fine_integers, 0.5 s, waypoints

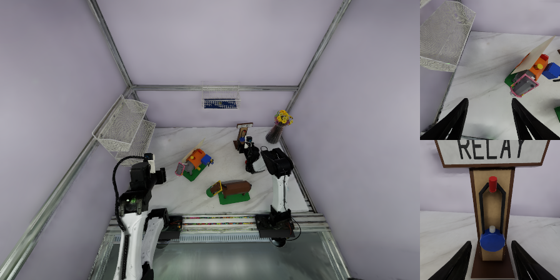R 518 -203 95, 99 13 -7, 13 -99 -1, 63. L 202 325 249, 77 8 -64, 10 -99 0, 71. Camera -125 63 892, 63 -2 -77, -1 -100 1
51836,-20276,9476,-22283,-1423,-20706,6261,20216,32546,24889,-27968,-1442,-13191,7087

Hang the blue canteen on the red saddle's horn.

53416,-20235,9145,-22311,-1417,-20605,6302,20216,32546,24889,-27968,-1443,-13191,7130
